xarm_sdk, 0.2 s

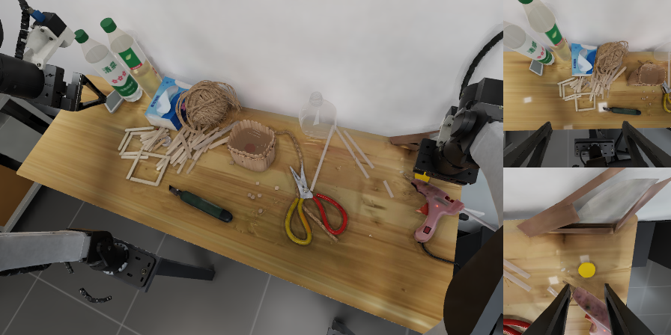R 414 -326 51, 18 -1 -98, -4 -100 0, 47. L 276 352 292, 44 -2 -90, 0 -100 1, 93. Camera 91 -140 651, 33 29 -90, 35 -92 -17
right.set_servo_cartesian([413.9, -326.3, 50.8, -179.9, -10.5, -2.3])
right.set_gripper_position(428)
left.set_servo_cartesian([276.2, 352.2, 292.3, 179.1, -26.3, 0.1])
left.set_gripper_position(850)

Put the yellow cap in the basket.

right.set_servo_cartesian([414.2, -329.1, 48.5, -180.0, -9.4, -3.3])
right.set_gripper_position(433)
left.set_servo_cartesian([276.1, 352.1, 292.4, 179.1, -26.3, 0.1])
